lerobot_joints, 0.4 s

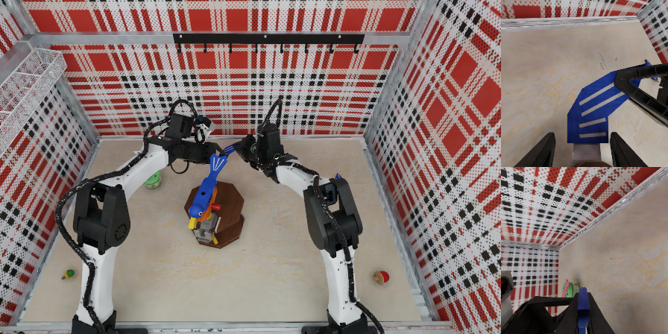R joints 21 125 94 6 -21 61, 556 -26 164, 66 64 -39, -3 -50 -86, 7. L joints -20 128 111 -30 27 -11, 526 37 149, 42 -63 -65, -44 -77 46, 50. Camera -124 -61 876, 64 -1 -77, -1 -100 1
{"right_j1.pos": 21.2, "right_j2.pos": 124.6, "right_j3.pos": 93.5, "right_j4.pos": 6.0, "right_j5.pos": -21.3, "right_j6.pos": 60.8, "right_grip.pos": 8, "left_j1.pos": -19.8, "left_j2.pos": 127.8, "left_j3.pos": 110.9, "left_j4.pos": -30.5, "left_j5.pos": 26.6, "left_j6.pos": -11.4, "left_grip.pos": 54}

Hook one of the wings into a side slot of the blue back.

{"right_j1.pos": 21.2, "right_j2.pos": 124.6, "right_j3.pos": 93.5, "right_j4.pos": 6.0, "right_j5.pos": -21.3, "right_j6.pos": 60.8, "right_grip.pos": 0, "left_j1.pos": -18.6, "left_j2.pos": 123.0, "left_j3.pos": 108.5, "left_j4.pos": -32.7, "left_j5.pos": 27.4, "left_j6.pos": -10.7, "left_grip.pos": 55}
